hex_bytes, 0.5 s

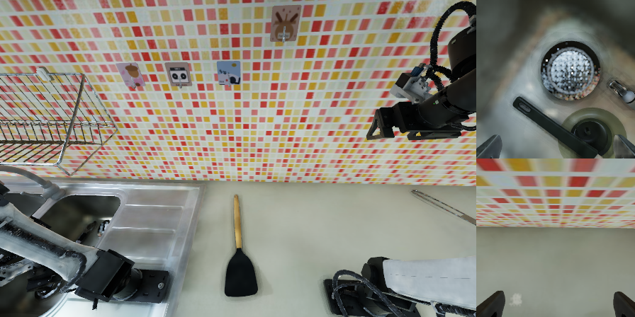R 368 243 333, 3 88 48, 100 0 -5, 94. L -639 644 145, -29 93 -24, -54 5 84, 94. Camera 565, -2 68 73, 100 3 0

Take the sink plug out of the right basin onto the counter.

80080080080080080000084B8699A784A86F6F9000
